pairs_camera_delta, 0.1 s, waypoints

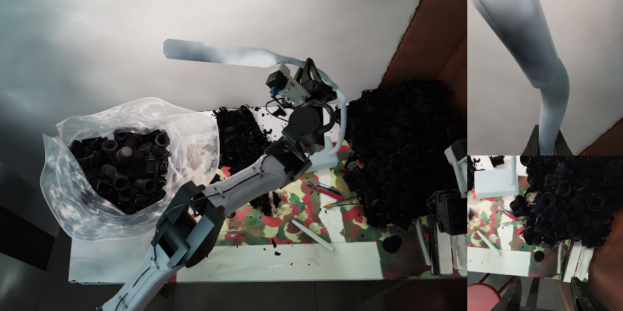R 382 84 650, -1 -3 100, 99 -14 1, 51. L 161 -198 791, 2 -96 27, 63 -20 -75, 13. Camera 889, -6 -49 -87

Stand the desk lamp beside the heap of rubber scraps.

R: position x=+1 y=+1 z=+1 rotation rx=+0.3 ry=+0.3 rz=+0.5 grip=+1 | L: position x=+4 y=+1 z=+3 rotation rx=-0.7 ry=-0.8 rz=+0.8 grip=-13
